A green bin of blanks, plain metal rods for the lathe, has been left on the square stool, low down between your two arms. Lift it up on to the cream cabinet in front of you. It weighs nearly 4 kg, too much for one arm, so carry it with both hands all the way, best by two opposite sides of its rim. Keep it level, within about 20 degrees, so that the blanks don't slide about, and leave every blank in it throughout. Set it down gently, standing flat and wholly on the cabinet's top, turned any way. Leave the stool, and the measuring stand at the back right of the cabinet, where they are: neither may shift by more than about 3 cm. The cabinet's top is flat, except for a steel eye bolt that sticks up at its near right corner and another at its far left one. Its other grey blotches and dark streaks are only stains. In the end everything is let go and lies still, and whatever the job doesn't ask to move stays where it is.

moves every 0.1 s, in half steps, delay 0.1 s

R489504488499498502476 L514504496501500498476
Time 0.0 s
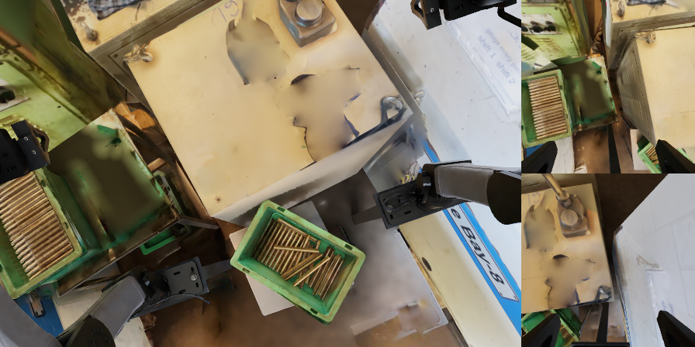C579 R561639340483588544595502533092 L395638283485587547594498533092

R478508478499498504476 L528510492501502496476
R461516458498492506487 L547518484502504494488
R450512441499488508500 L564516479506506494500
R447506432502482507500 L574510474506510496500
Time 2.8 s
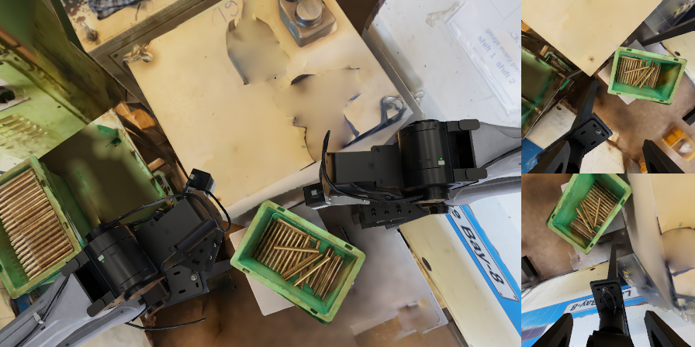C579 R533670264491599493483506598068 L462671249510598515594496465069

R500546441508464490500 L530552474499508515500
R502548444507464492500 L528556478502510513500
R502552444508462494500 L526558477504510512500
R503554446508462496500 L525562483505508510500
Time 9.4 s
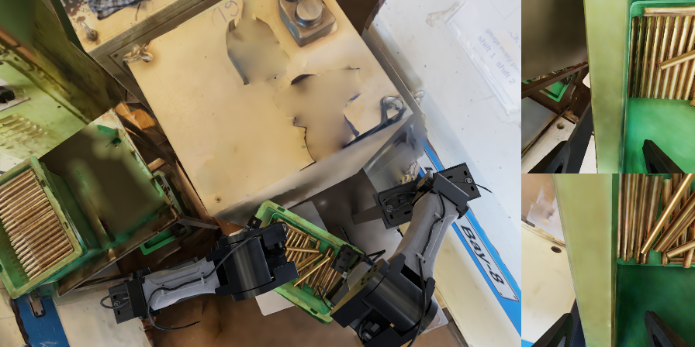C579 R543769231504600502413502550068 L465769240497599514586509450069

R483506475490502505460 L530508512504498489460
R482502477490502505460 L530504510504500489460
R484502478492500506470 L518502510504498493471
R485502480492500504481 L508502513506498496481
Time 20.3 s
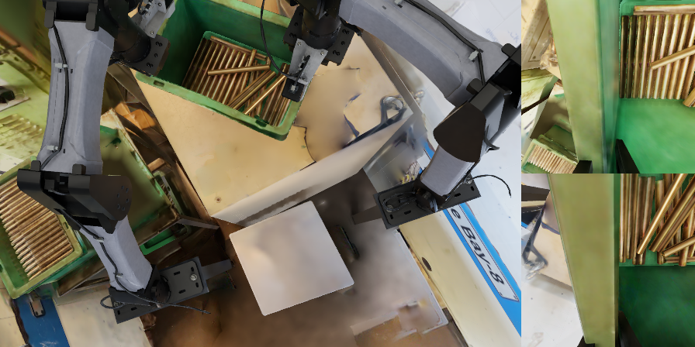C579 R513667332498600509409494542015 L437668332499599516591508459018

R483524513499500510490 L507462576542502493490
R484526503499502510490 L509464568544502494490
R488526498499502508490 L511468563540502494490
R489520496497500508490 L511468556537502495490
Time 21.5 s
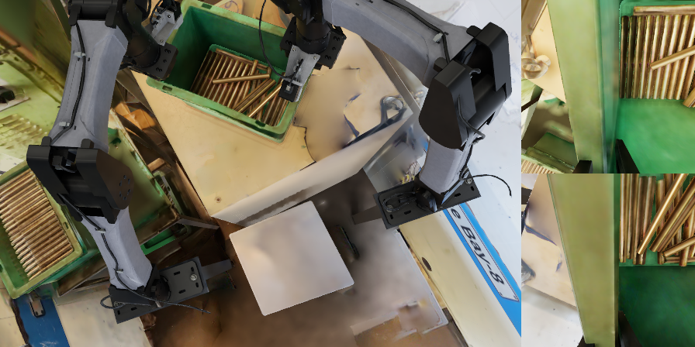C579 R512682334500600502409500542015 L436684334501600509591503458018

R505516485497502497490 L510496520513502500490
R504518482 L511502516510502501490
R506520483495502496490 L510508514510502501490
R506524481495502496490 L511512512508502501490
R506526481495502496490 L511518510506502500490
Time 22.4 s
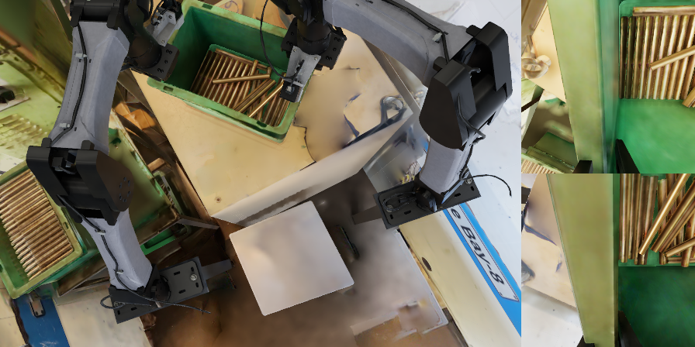C579 R513683335501600502409500542016 L436684334500599510591504458018

R505524478493502496490 L508522509
R503524478493502496490 L508522509
R505524478493502496490 L508522509
R503522478493502496490 L508522509
R503520478493502496490 L507520511
R503520478493504496490 L505520510
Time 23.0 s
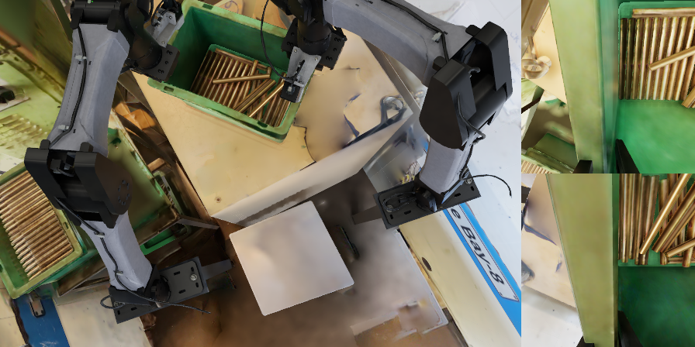C579 R513684335501600502409500541016 L436684334500599511591504459018

R503520478493504496490 L505520510
R503520478493504496490 L505520510
R503520478493504496490 L505520510
R503520478493504496490 L505520510
R503520478493502496490 L505520510
R503520478493504496490 L505520510
R503520478493504496490 L506520508
R503516478493504496540 L505516510500502500540
R503512478493502496540 L505512510500502500540
R503504478495502496540 L504504506498502499540
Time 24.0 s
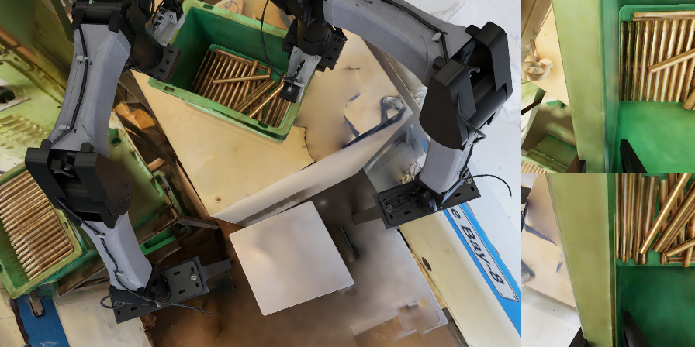C579 R513684334501600502409500542039 L437684336499599515590507458042

R505496478495502496538 L497500482489500496536
R509484478495504496532 L495488471485498495531
R515474473495504496514 L495472469487498496513
R521460469496502499500 L495454465489498494500
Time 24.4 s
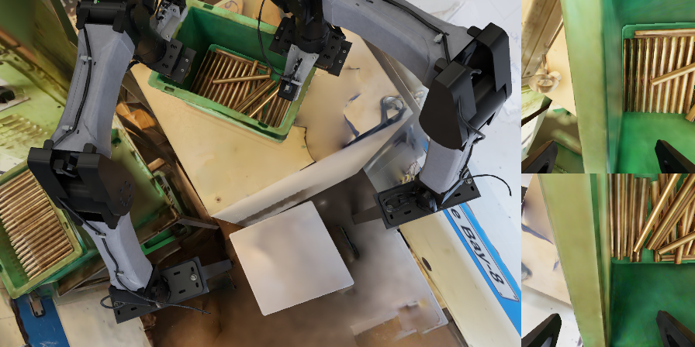C579 R511681335499600504409498542091 L438682339498598520590510458092

R524452466499502502500 L494444454489498494500
R530442459503502505500 L493432437492500493500
R533436456506502508500 L492412428498500493500
R540440448506502508500 L491398413503500492500
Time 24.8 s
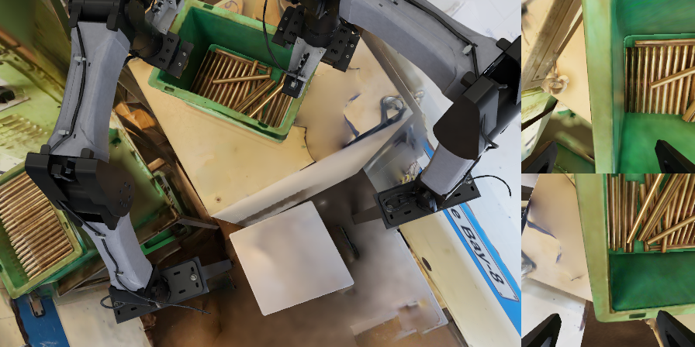C579 R513670334493599510410490541091 L438676340499597525590512458092

R546446444506502508500 L491404400503500492500
R543472447501502504500 L490436404496500494500
R540498450494502498500 L492464417489500494500
R527526463488502492500 L495490439485500495500
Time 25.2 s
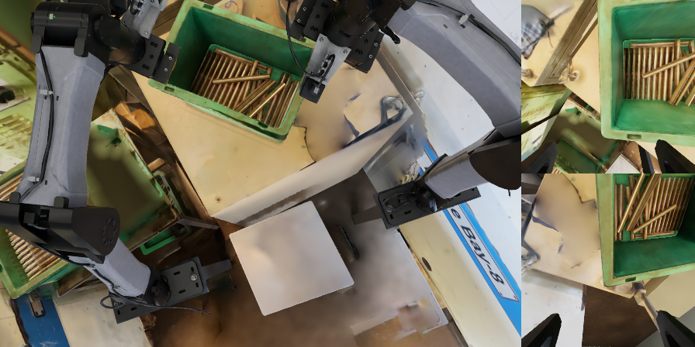C579 R518655328483596520411476540091 L437660332500594535590516460092

R517540474485502489500 L497504451481500494500
R511544478485502489500 L498508455481500494500
R509542480485502489500 L498506455483500494500
R509542480487502489500 L498506455483500494500
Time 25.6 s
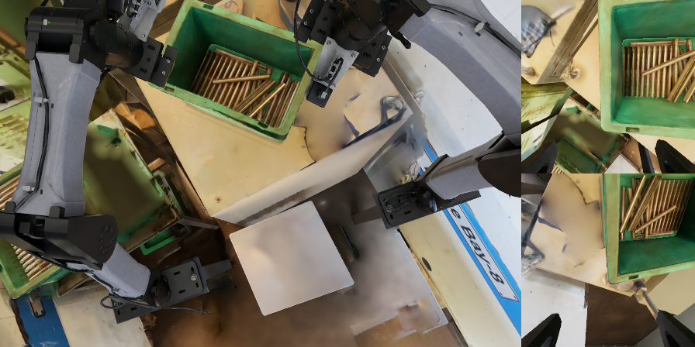C579 R520654327482596520411475539091 L437659330499593536590516460092

R508542482487502489500 L497504457483500494500
R508536484488502492500 L499500460485500495500
R503522491491502495500 L500498462487502496500
R499512496 L502498469489502496500
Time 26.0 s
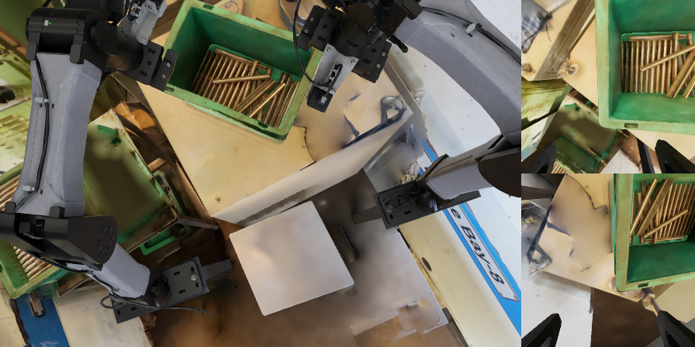C579 R521658325486598516411480541091 L437660328499595533590515460092

R499508497 L501500477491500495500
R498508499 L500502487493500496500
R500508500 L499502496
R500506500
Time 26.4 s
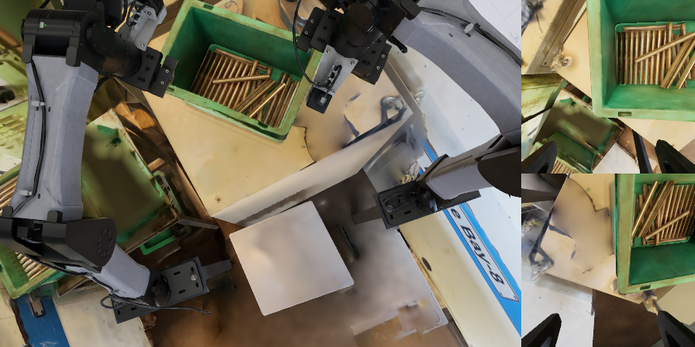C579 R521659324486598515411481542091 L437660324501596528590511459092

L501498504
L500498506
L500498506
L500498506
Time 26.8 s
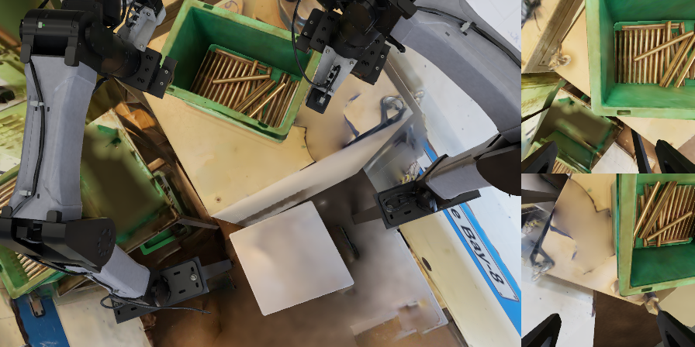C579 R521659324487598514411482542091 L437660324502596528591510459092

L501500504
L499500504
hold
hold
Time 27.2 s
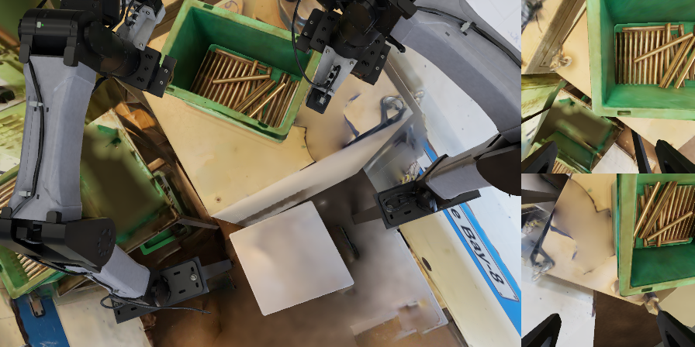C579 R521659324487598514411482542091 L437659325502596529591511459092

L499506502
L499506502
L499506502
L499506502
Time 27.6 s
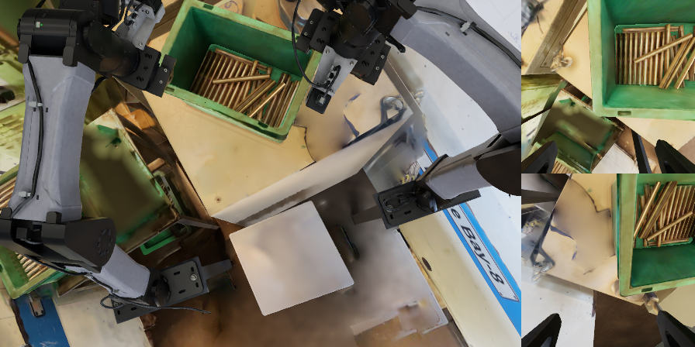C579 R521659324487598514411482542091 L437659325502596529591511459092

L499506502
L499506502
L499506502
L499506502
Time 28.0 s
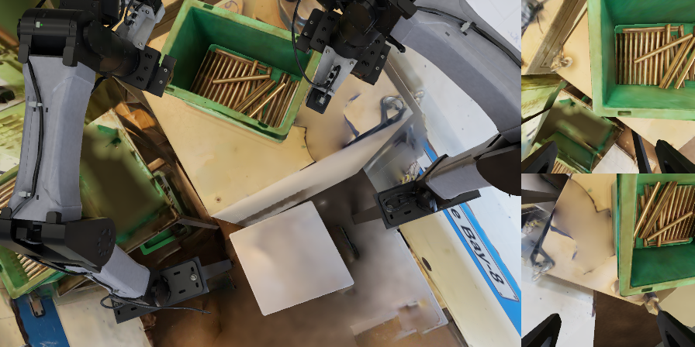C579 R521659324487598514411482542091 L437659325502596529590511459092

L500504500
L500504500
L500504500
L500504500
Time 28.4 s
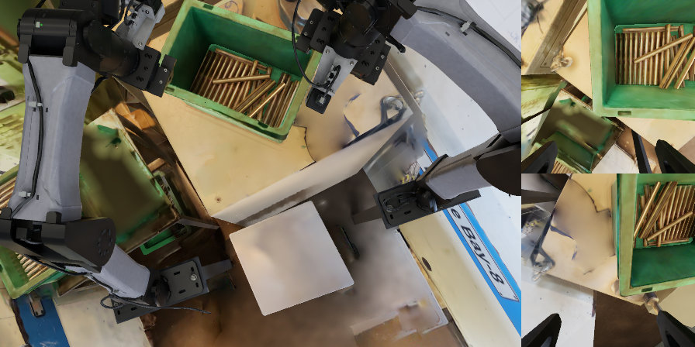C579 R521659324487598514411482542091 L437659325502596529590511459092

L500504500
done
